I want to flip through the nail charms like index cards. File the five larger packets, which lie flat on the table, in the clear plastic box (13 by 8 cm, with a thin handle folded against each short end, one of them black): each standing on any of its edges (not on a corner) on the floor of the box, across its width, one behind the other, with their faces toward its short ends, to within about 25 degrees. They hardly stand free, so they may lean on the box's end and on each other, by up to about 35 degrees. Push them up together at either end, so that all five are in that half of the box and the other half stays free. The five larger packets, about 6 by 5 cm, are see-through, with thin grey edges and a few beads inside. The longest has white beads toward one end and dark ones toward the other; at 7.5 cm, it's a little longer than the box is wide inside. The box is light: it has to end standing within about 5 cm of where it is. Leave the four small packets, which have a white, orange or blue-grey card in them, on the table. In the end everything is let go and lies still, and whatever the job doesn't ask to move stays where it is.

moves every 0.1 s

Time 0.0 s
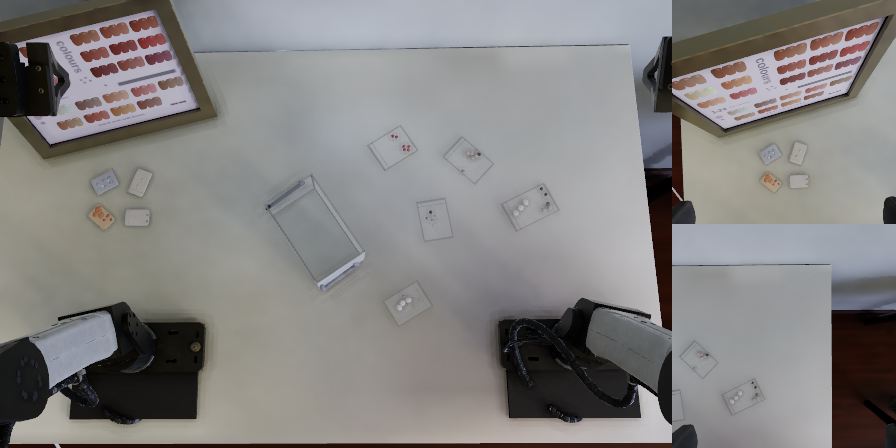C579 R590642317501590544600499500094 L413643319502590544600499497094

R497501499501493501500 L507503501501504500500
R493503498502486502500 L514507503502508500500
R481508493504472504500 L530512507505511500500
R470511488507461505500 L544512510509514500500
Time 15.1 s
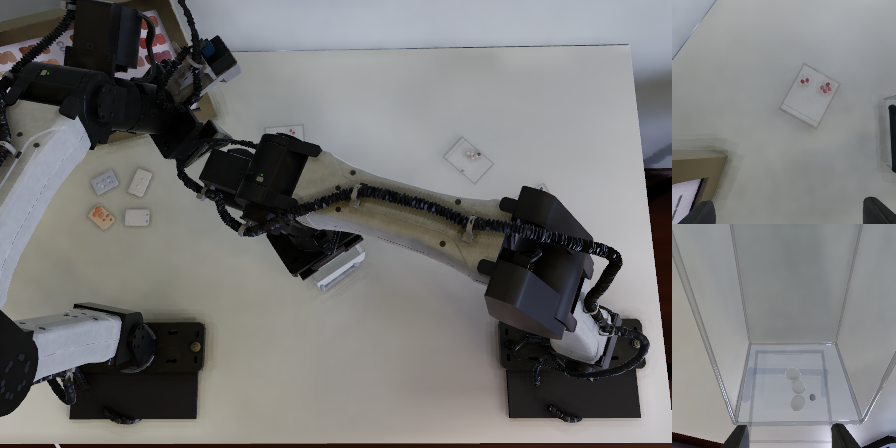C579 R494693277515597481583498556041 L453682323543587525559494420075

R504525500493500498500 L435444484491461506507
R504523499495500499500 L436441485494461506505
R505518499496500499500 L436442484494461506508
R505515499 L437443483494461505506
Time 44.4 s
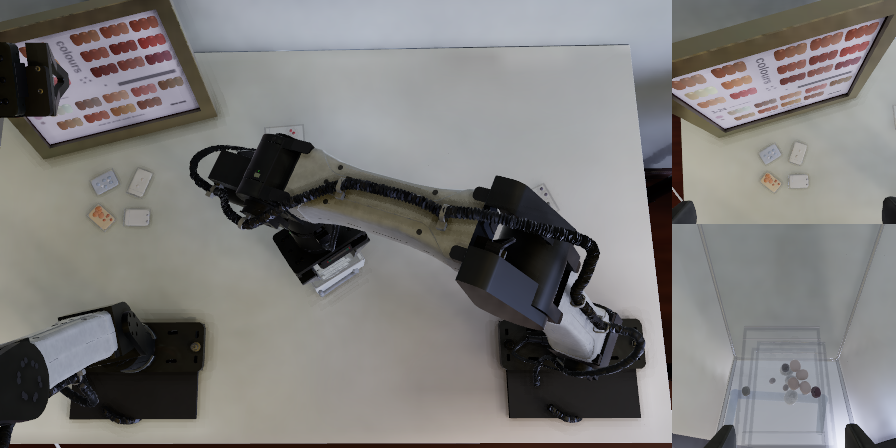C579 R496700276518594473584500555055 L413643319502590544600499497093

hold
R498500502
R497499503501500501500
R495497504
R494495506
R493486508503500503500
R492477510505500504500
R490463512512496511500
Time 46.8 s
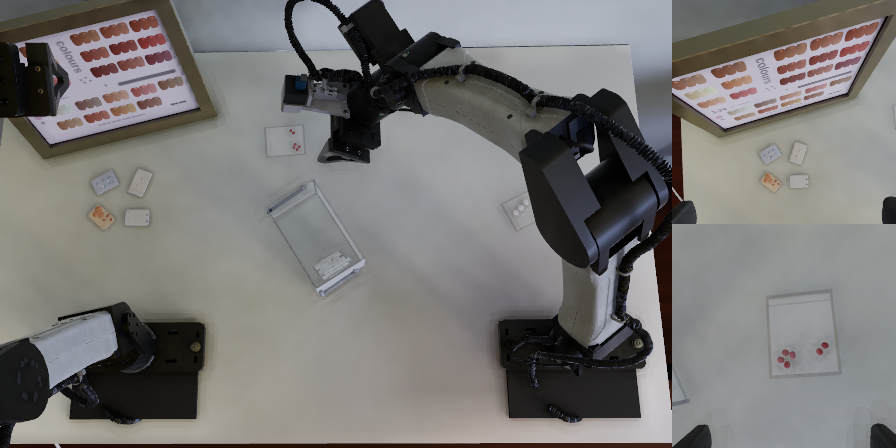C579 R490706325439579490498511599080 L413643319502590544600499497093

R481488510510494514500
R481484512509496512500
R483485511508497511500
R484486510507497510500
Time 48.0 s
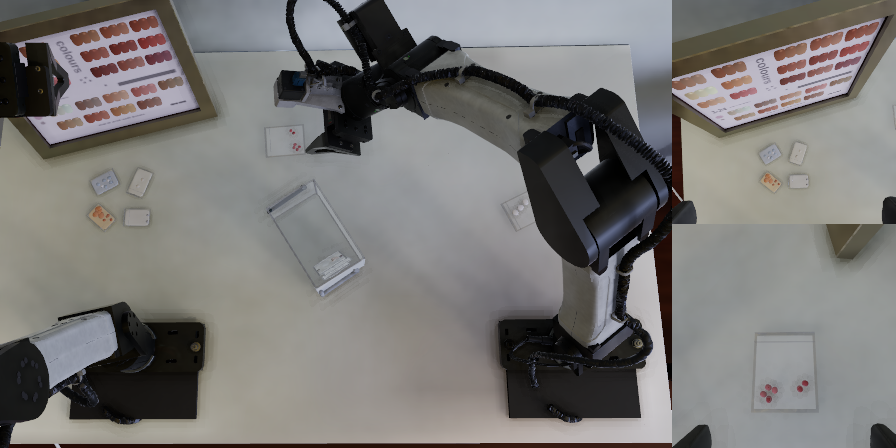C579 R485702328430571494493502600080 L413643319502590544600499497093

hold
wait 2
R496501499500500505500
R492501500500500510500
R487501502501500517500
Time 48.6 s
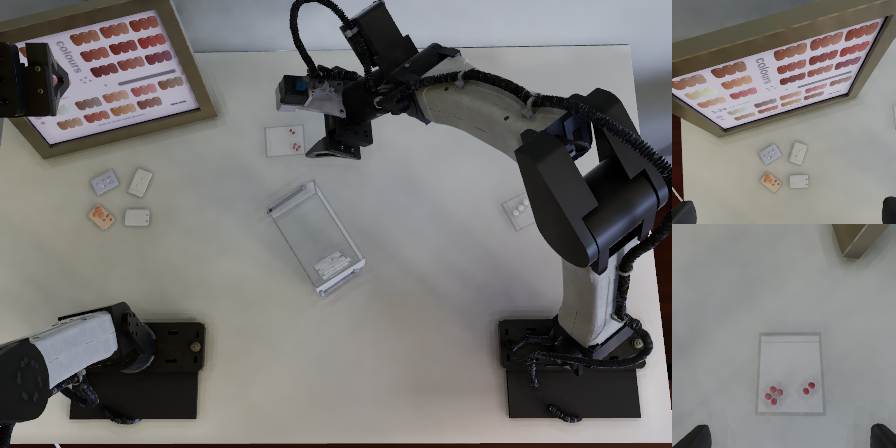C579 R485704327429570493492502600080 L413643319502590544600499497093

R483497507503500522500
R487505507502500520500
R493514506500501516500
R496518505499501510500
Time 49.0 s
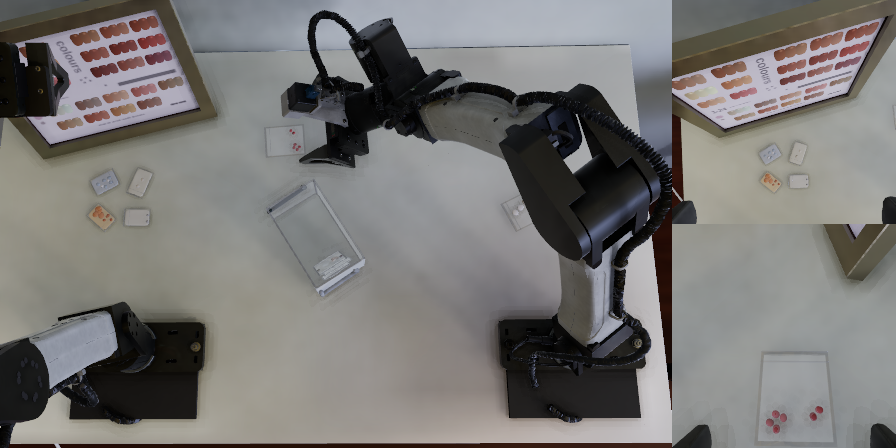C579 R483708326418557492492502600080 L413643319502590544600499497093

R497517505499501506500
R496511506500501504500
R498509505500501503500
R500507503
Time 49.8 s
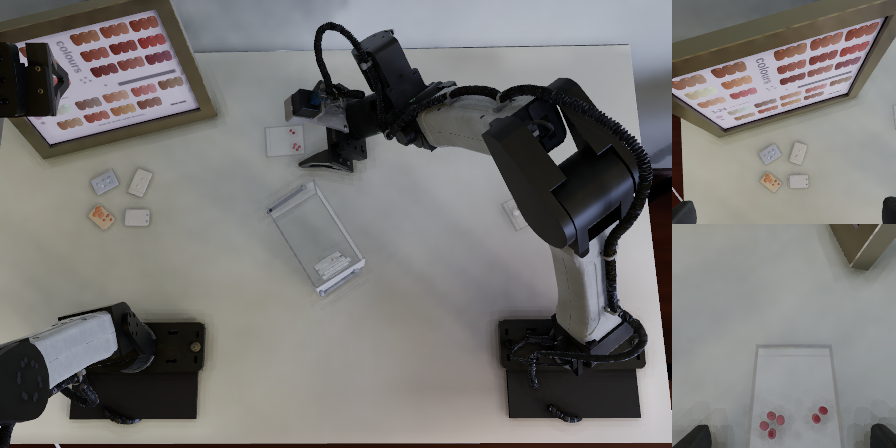C579 R482712326416553492492501600080 L413643319502590544600499497093

R501504503
R501503502
R501501502
R501501502
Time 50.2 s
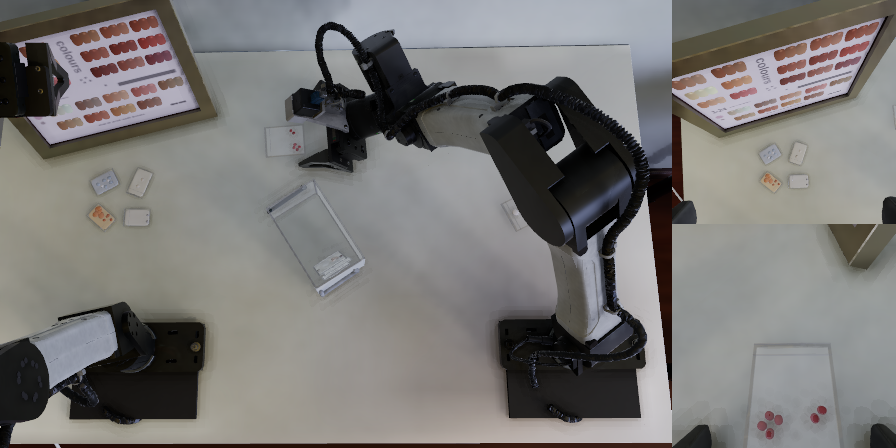C579 R482713326415552492492502600080 L413643319502590544600499497093

R501502501
R501502501
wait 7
R501501501500500499461
R501501501500500499461
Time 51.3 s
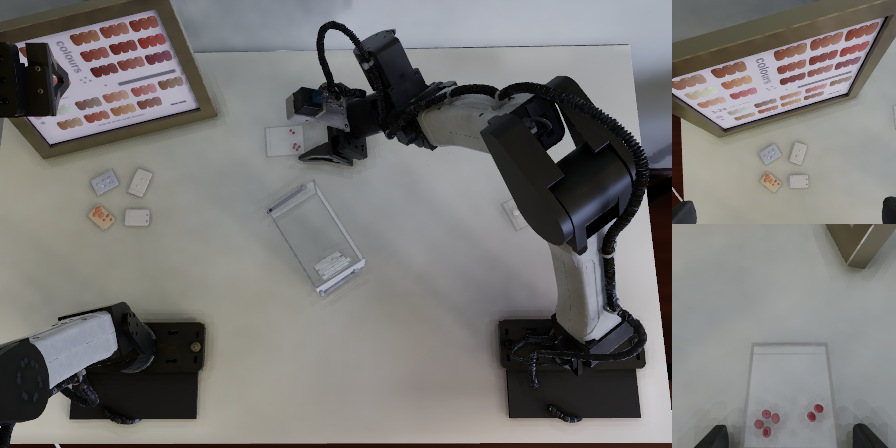C579 R482713327415552493492502600055 L413643319502590544600499497093

R500501500500500499479
R500501499500500499493
R499501499500500499494
R500501499500500499494
R500501499500500499504
hold
R498492501501500500500
R497484504502500501500
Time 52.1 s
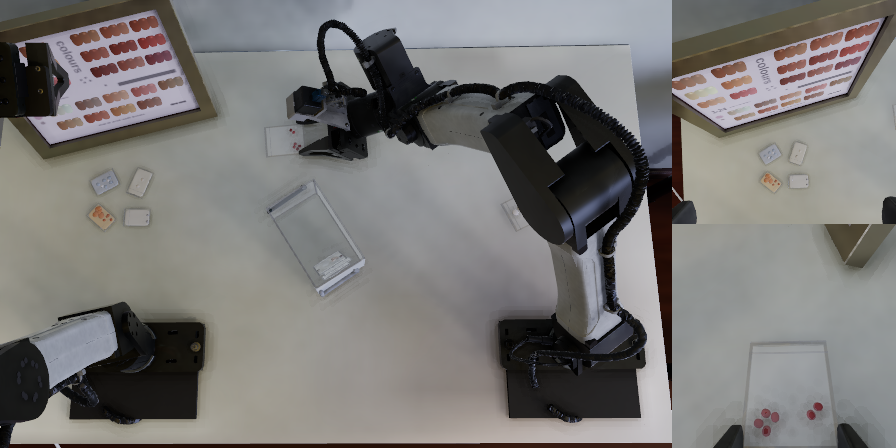C579 R482713327415552492492502600047 L413643319502590544600499497093

R497469505503500501500
R496455506504500502500
R497436500503502500500
R498418495502504499500
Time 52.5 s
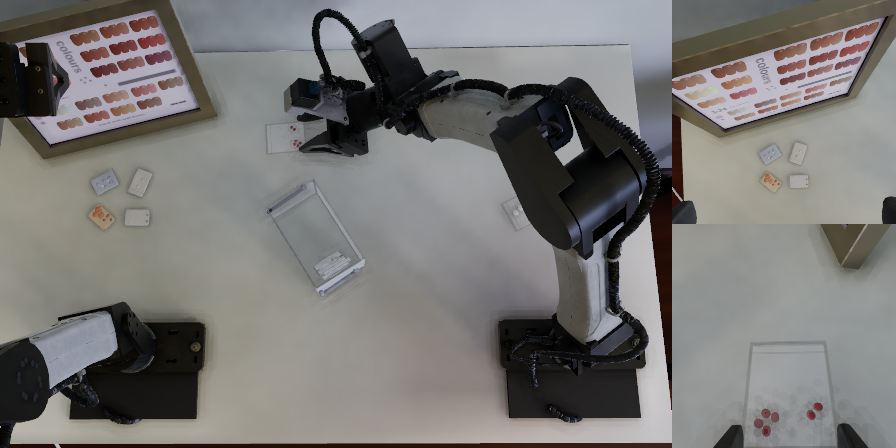C579 R483708327417556492494506600047 L413643319502590544600499497093

R505410481496513489500
R511414467489522479500
R523433447482533467500
R535452437477542459500
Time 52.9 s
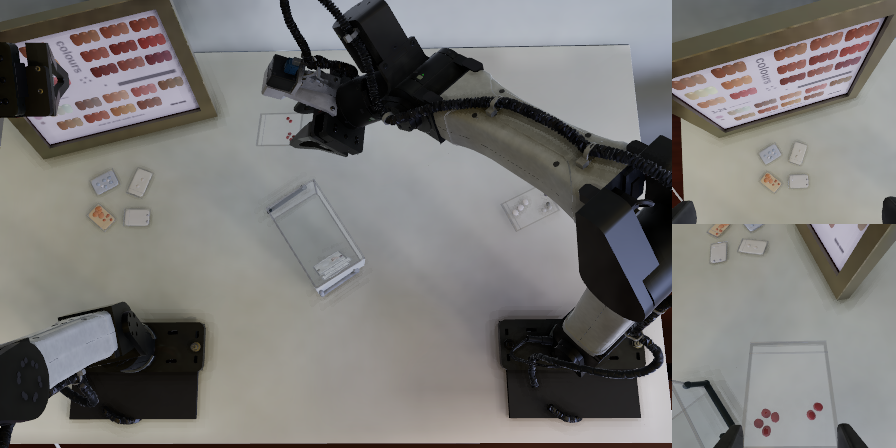C579 R483683317430571501515513598047 L413643319502590544600499497093

R540468434477545458500
R540474436480544460500
R535480440484541464500
R530480442488538468500
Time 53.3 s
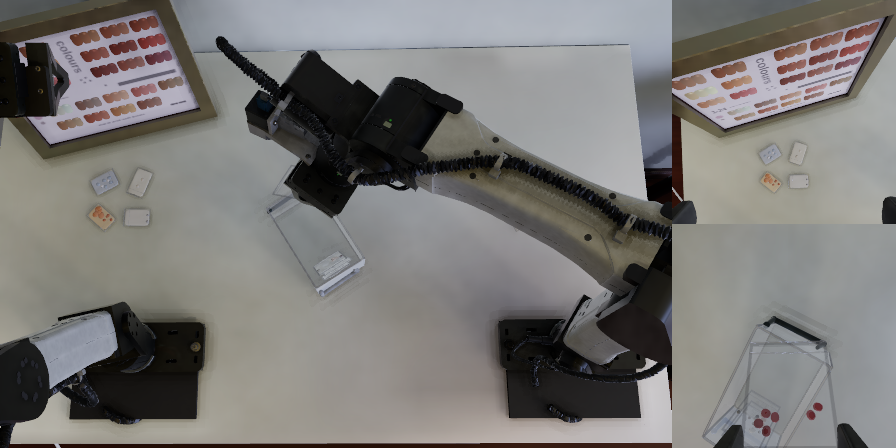C579 R488676299460592503549518585047 L413643319502590544600499497093

R523491450490534471500
R518503457490531473500
R516515469491527476500
R513517477493523479500
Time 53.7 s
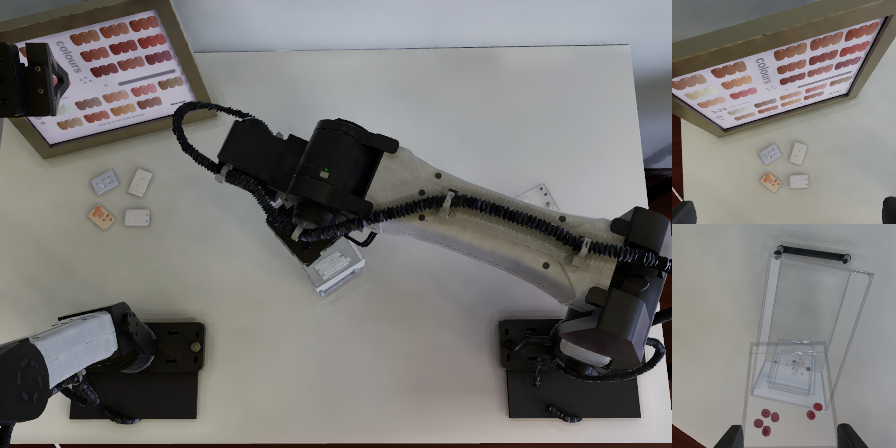C579 R491676283490599499575508565047 L413643319502590544600499497093

R511514486496517485500
R507511492498512489500
R506504496500508494500
R504498498502504497500
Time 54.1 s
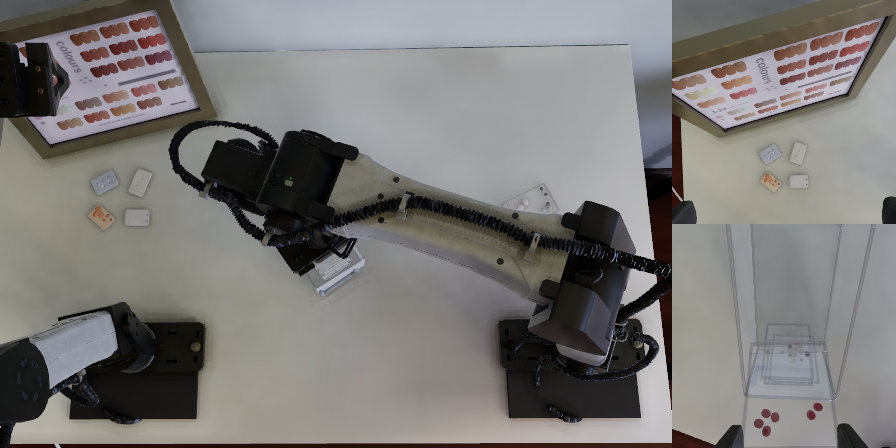C579 R492681280501600495583502556047 L413643319502590544600499497093

R503495499502502499500
R502494499
R502494499
R501494499
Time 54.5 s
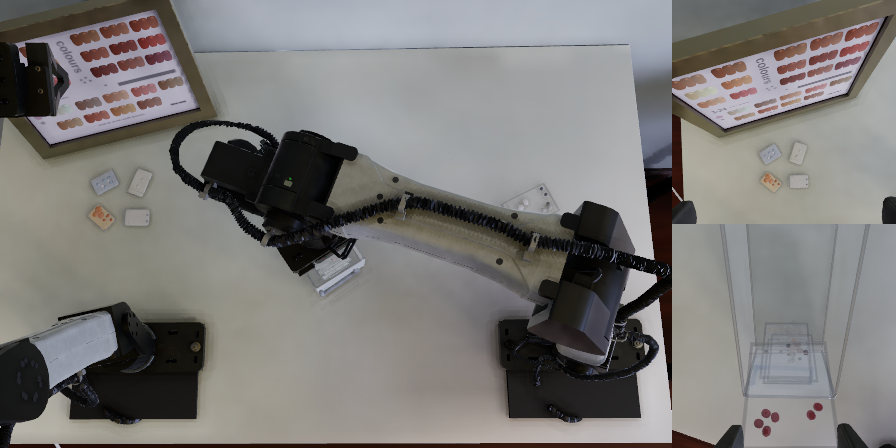C579 R492681280502600495584501554047 L413643319502590544600499497093

R501495499
R501495499
R501496500
R501497500
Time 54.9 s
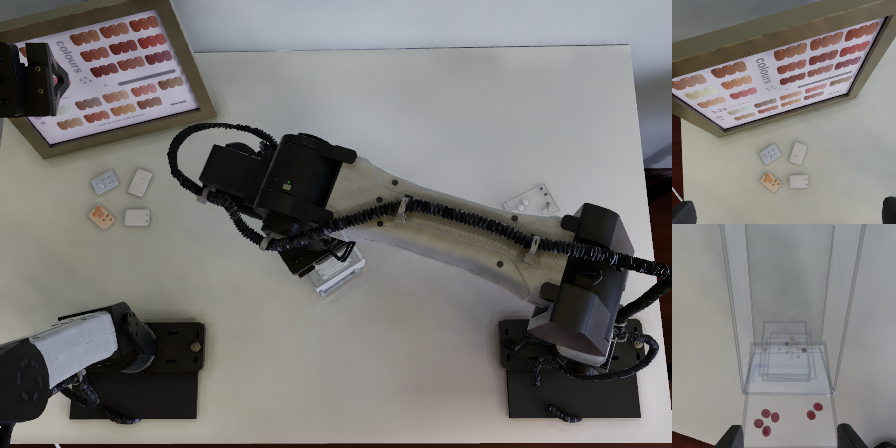C579 R493681280503600496584500554047 L413643319502590544600499497093

R500497500
R500497500
R500497500
R500497500
R500497500
R500497500
R500498500
R500498500
R500498500
R500498500
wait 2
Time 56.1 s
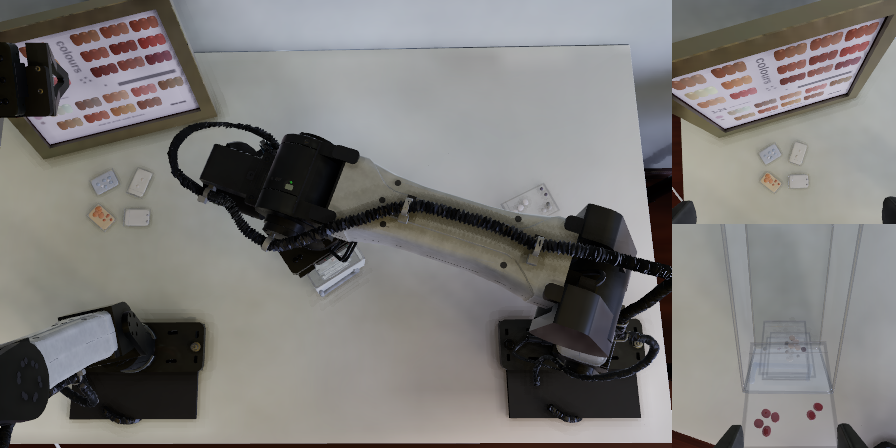C579 R493680280502600497584500554047 L413643319502590544600499497093

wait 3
R500508499498500499500
R500517498496500498500
R500528497491500496500
R501538496486500493500
R498545497484501492500
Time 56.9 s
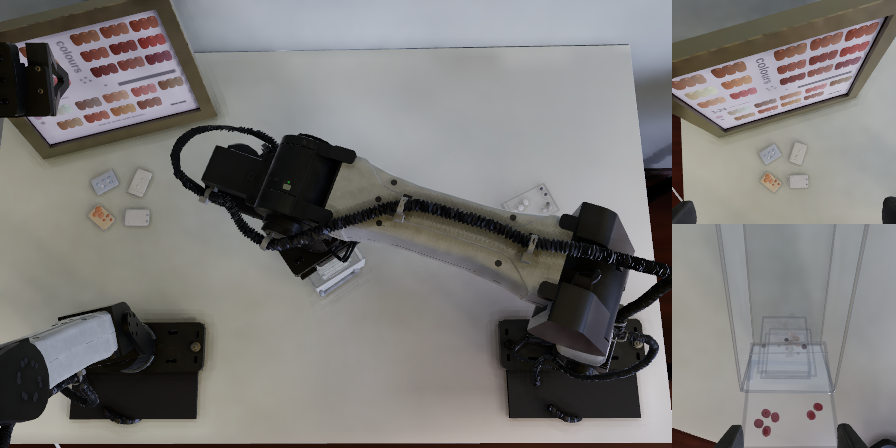C579 R493683279505600493584500555047 L413643319502590544600499497093

R497550499483501491500
R498547498486501492500
R498541497488501495500
R500533494491501497500
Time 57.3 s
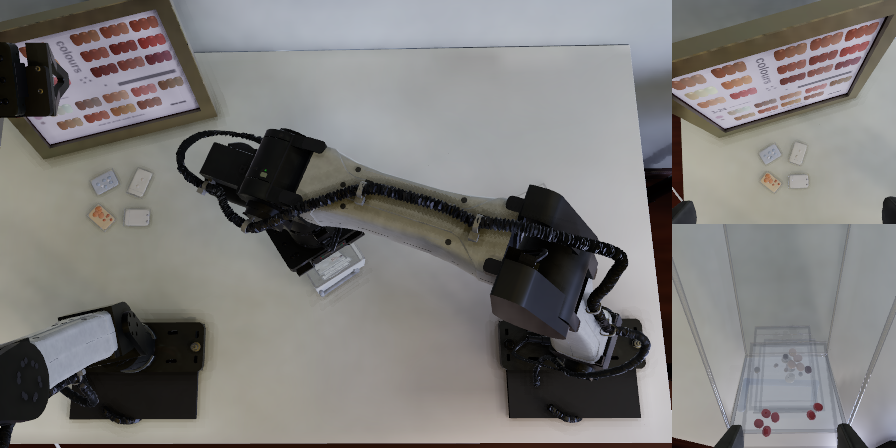C579 R493692279512598484584499554047 L413643319502590544600499497093

R503531492492501497500
R505528492493501496500
R504524492494500497500
R502520493494500498500
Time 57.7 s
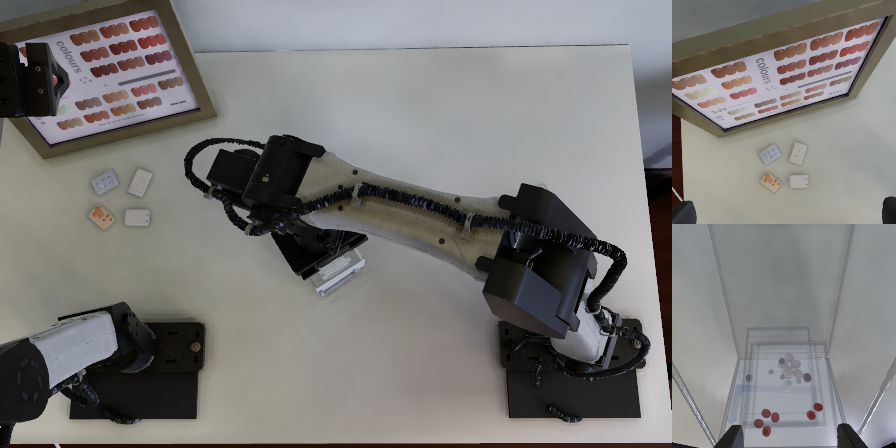C579 R495696278514597482584498553047 L413643319502590544600499497093

R501518494495500499500
R500516495495501499500
R500515496495501499500
R500514496495501499514
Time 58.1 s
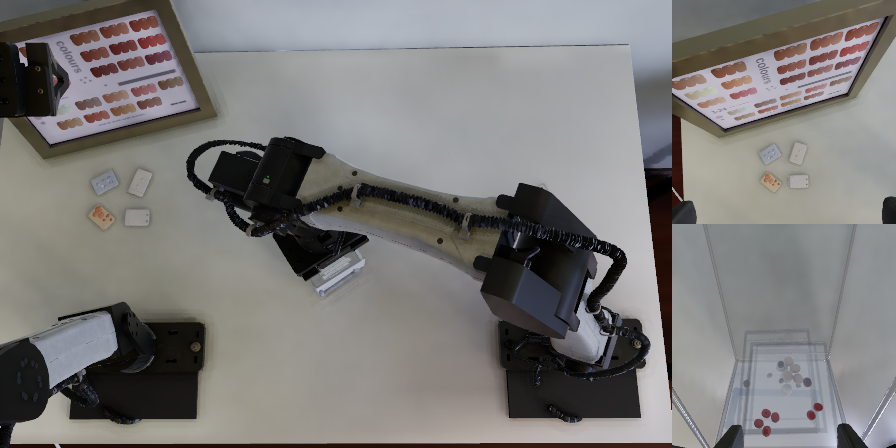C579 R495697278514597481585498553049 L413643319502590544600499497093

R500514495495501499508
R500512496496500499500
R500510498497500499500
R500508499
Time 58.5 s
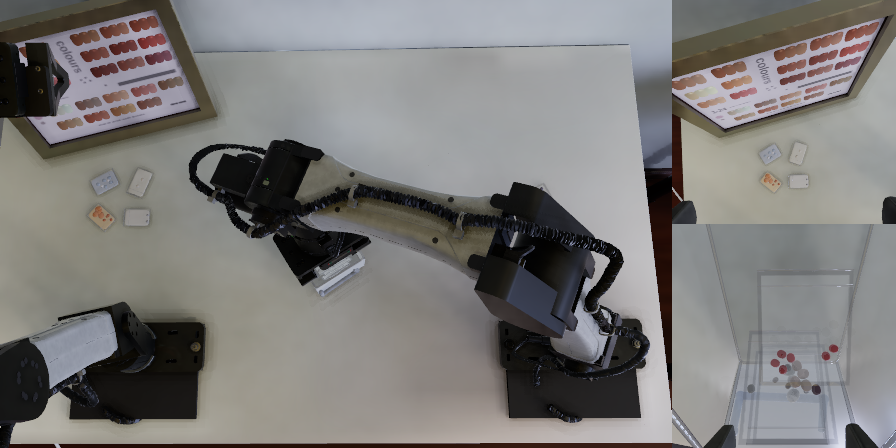C579 R495699276514597478585500553055 L413643319502590544600499497093

R501506500
R501503501
hold
hold
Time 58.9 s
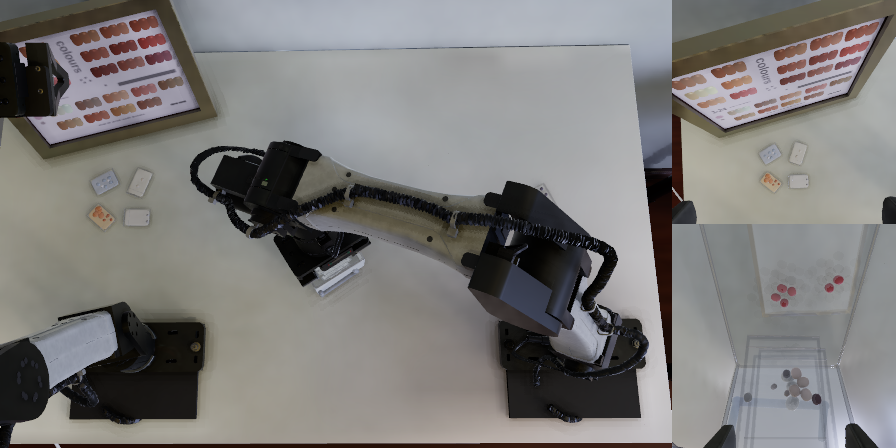C579 R495700276514596477585500553055 L413643319502590544600499497093

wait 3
R499498501
R498498502
R497495504
R496493505
R495484508503500502500
R496475509504500502500
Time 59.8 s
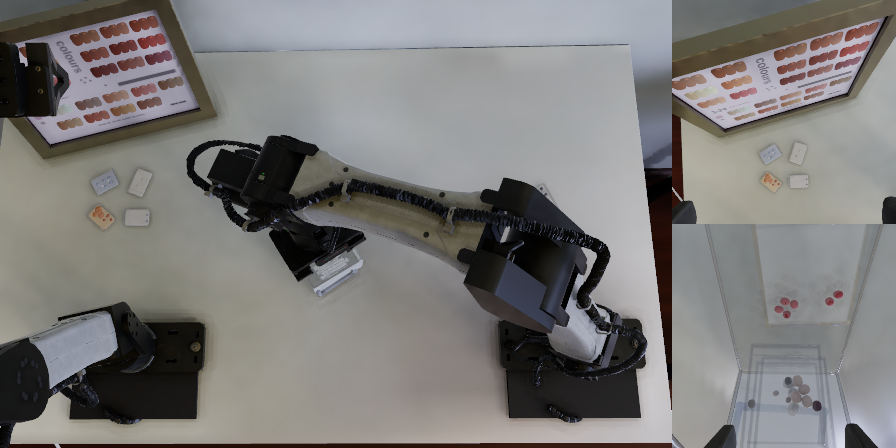C579 R493700278513597477585501553055 L413643319502590544600499497093

R498466508507491504500
R501460508509483505500
R504465509508465506495
R503467511507451507495
